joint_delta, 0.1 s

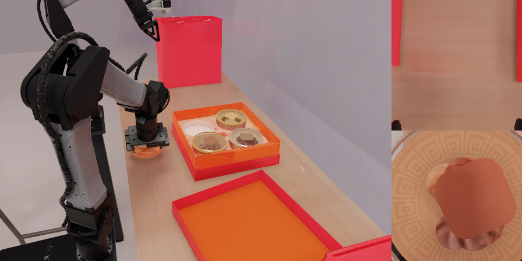R joints 53 90 50 -28 -15 -31, 167 -15 65, 1 45 -90, 100 -5 -1, 81. L joints 13 77 97 -83 6 11, 278 356 313, 46 0 -89, 2 -100 1, 93. Camera 92 -737 586, 26 80 -54, 95 -30 1

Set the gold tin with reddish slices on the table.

R500501497504500500479 L500500500500500500501
